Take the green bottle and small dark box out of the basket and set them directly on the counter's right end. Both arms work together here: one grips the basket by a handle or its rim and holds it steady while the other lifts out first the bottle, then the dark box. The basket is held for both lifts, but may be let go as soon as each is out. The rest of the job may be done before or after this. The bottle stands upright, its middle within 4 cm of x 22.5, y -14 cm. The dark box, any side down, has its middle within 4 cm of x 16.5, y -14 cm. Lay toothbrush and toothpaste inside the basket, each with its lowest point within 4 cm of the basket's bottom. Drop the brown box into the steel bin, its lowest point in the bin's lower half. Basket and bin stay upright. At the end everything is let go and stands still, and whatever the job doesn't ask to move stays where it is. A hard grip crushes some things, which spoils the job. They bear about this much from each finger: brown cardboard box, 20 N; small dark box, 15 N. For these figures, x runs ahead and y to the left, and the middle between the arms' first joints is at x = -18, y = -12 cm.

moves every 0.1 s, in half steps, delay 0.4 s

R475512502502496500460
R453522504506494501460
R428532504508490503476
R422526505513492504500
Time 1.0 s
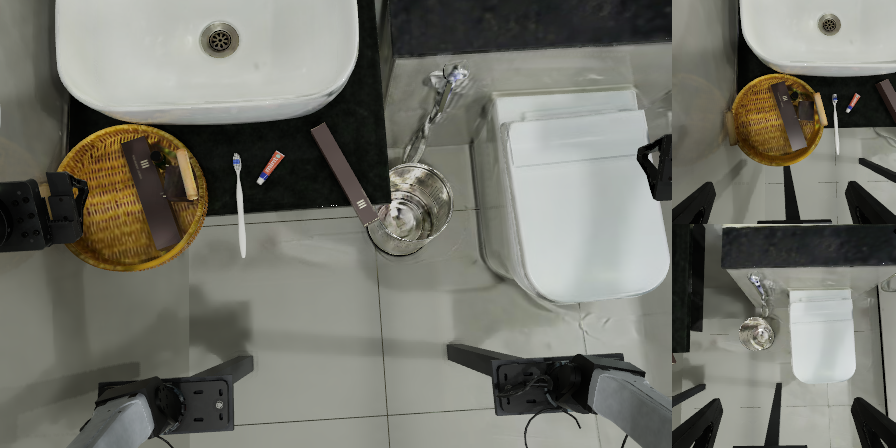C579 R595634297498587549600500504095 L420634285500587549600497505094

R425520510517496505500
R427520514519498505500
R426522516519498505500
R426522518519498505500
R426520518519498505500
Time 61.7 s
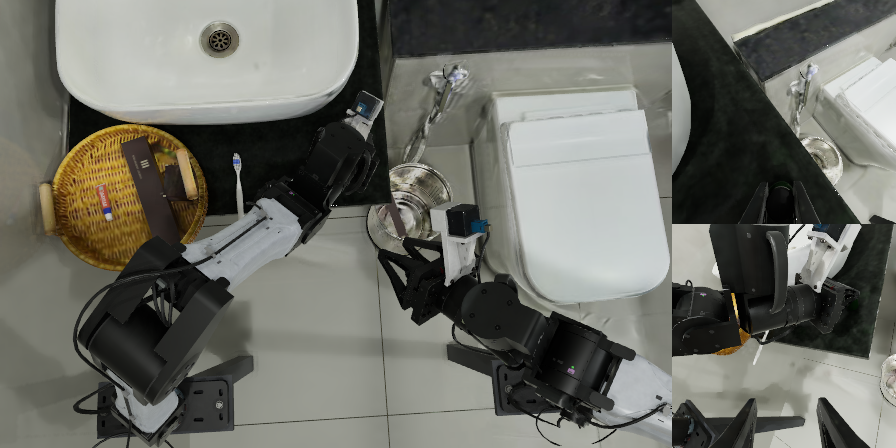C579 R518667275435548559575552540045 L512700326540562567586500449019

L495512493
L495512493
L495512493
L495512493
L495512493
L495512495
L495512495
L495512493
L495512495
L495512495
L495512495496500501525
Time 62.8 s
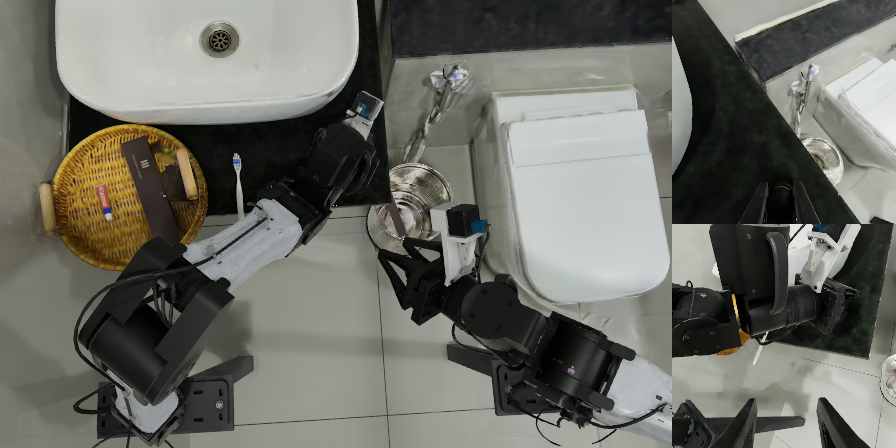C579 R518667275435548559575552540045 L512700326540562568586500450019

L495512493496500501525
L497510495498500502515
L498506498
L500504500
hold
L494488489
L489470480
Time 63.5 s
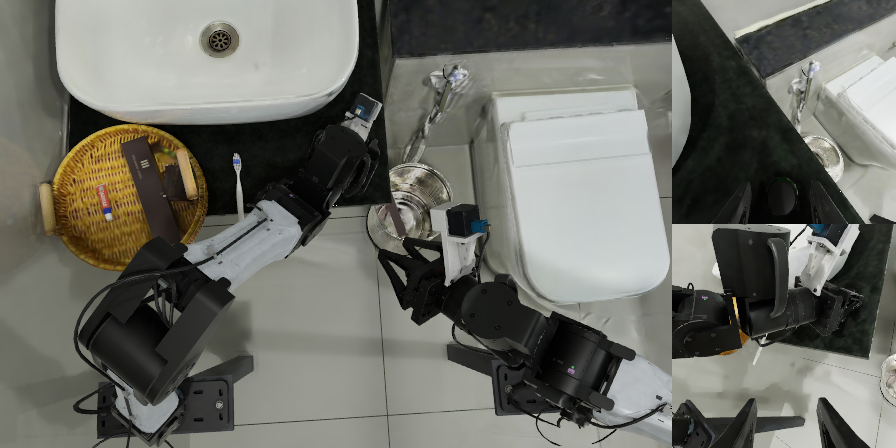C579 R518667275435548559575552540045 L511701325539562567586500450044

L474446461498498500500
L464410451500496498500
L450406449501486496500
L437428451498480498500
L429464450494474501500
L422490446487472504500
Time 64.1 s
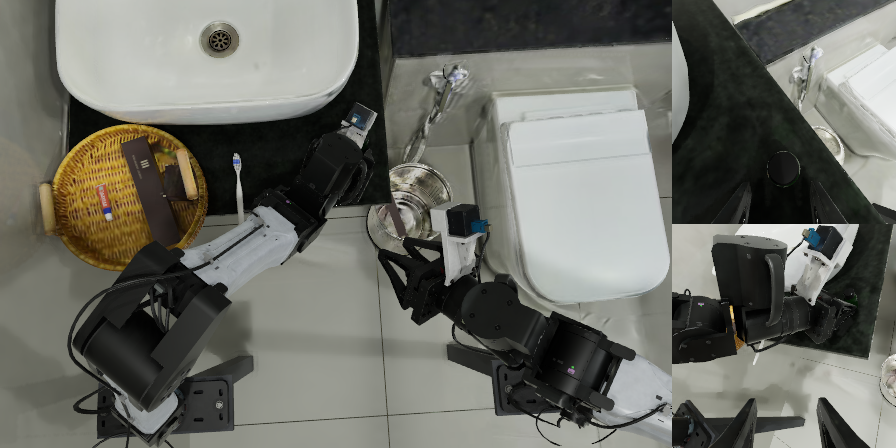C579 R518667275435548559575552540045 L508702320538566565587500450044

L418490448487468504500
L421482450489468502500
L419478452492466501500
L415482449492466501500
L413486449489466502500
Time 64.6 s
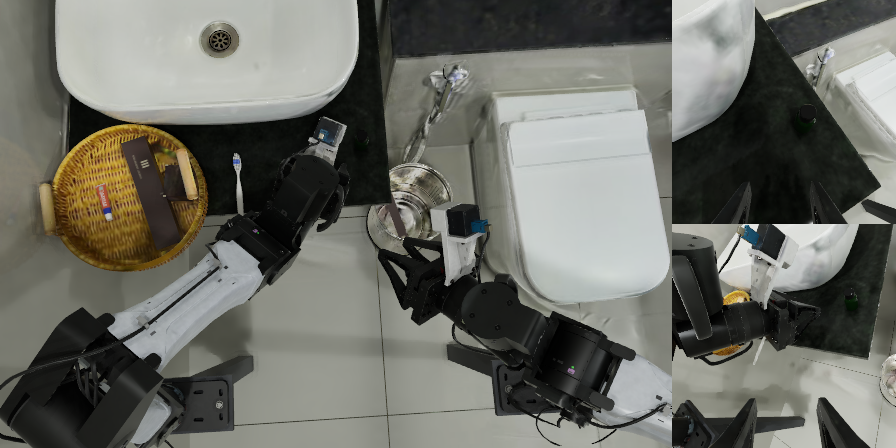C579 R518667275435548559575552540045 L497693311529567568592499461044

L411488448489466502500
L411488448489466504500
L415492449489468504500
L431494462491474505500
L437496467491476505500
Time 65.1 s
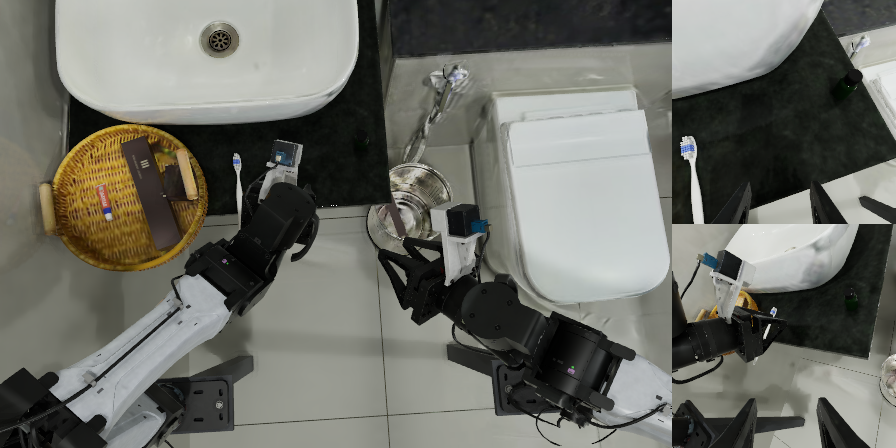C579 R518667275435548559575552540045 L483691301516571568598498479044

L442496470493478505500
L444496472493480503500
L449492475495482503500
L455492480495484503500
L461492481495486503500
